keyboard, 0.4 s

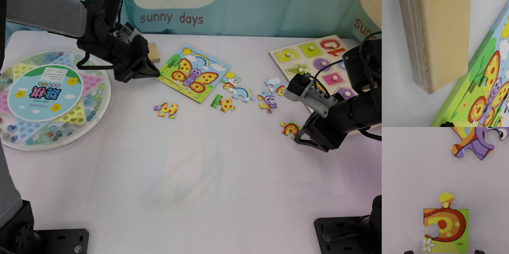R 266 505 290, -28 93 24, 65 0 76, 50. L -74 516 461, 65 74 18, 72 -68 17, 0. Camera 533, 3 86 51, 100 -3 0

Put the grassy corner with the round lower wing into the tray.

R> d1 f8 w1
